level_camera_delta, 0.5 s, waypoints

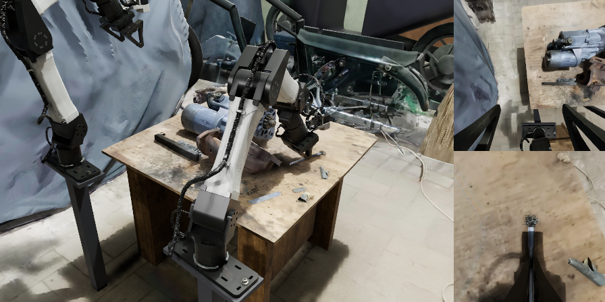R 244 587 1018, 42 88 23, 53 -3 -85, 6. L -291 284 1186, 31 89 35, 73 2 -69, 94. Camera 602, 0 49 87, 100 0 0

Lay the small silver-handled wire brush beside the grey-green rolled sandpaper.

R500497505502499501494 L500500500
